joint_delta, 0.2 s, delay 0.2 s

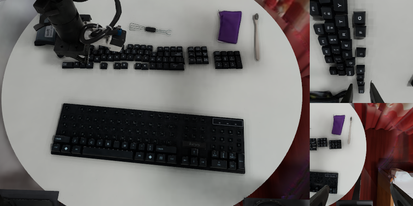R joints -13 79 98 -84 -7 -10, 280 -354 295, 45 2 -89, -1 -100 -3, 92. L joints -19 116 90 -62 0 72, 372 183 57, 4 -1 -100, -100 1 -4, 24. Camera 26 -13 535, 42 3 -91, 3 -100 -2

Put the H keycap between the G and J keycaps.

L499527522490497499499
